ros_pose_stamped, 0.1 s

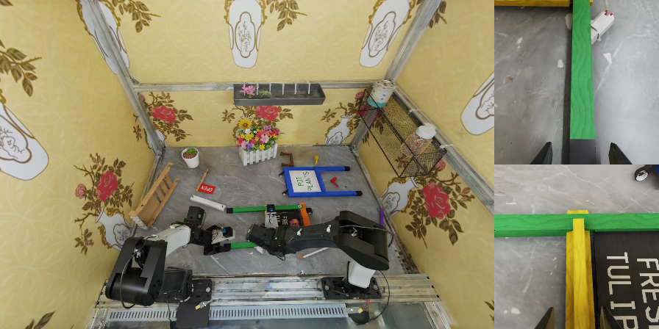R 233 -24 46, 72 -1 -70, 0 -100 1, 36. L 162 157 32, 3 -71 -70, -100 -4 0, 45. Camera -140 64 889, 65 0 -76, -1 -100 -1
right_pose: {position: {x: 0.2326, y: -0.0236, z: 0.0460}, orientation: {x: 0.922, y: 0.002, z: 0.388, w: 0.006}}
right_gripper: {position: 0.0361}
left_pose: {position: {x: 0.1616, y: 0.1569, z: 0.0320}, orientation: {x: 0.667, y: -0.637, z: 0.279, w: 0.269}}
left_gripper: {position: 0.0455}

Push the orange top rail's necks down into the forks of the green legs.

right_pose: {position: {x: 0.2357, y: -0.0245, z: 0.0345}, orientation: {x: 0.926, y: 0.012, z: 0.377, w: -0.003}}
left_pose: {position: {x: 0.1609, y: 0.1512, z: 0.0214}, orientation: {x: 0.670, y: -0.635, z: 0.279, w: 0.264}}
left_gripper: {position: 0.0462}
